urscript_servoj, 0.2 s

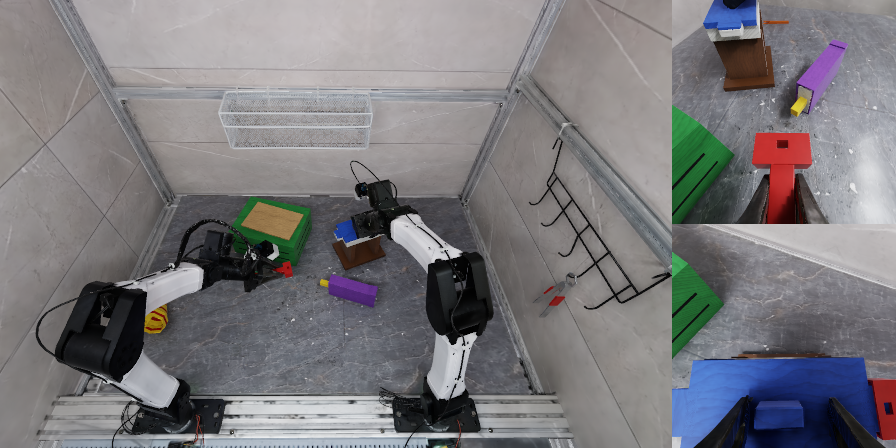R joints 17 108 86 -28 -3 -5, 487 -152 147, 60 23 -77, 37 -93 2, 54. L joints -13 92 49 -8 49 45, 333 98 116, 24 -83 -50, -96 -26 -2, 16. Camera -138 -54 877, 65 -1 -76, -1 -100 1
servoj([0.2975, 1.8923, 1.5070, -0.4927, -0.0442, -0.0925]) # right
rq_move(106) # right
servoj([-0.2228, 1.6114, 0.8536, -0.1476, 0.8504, 0.7834]) # left
rq_move(212) # left

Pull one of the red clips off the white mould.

servoj([0.2975, 1.8867, 1.4941, -0.4589, -0.0666, -0.0911]) # right
servoj([-0.1596, 1.6396, 0.7295, -0.1178, 0.9252, 0.9277]) # left
rq_move(255) # left
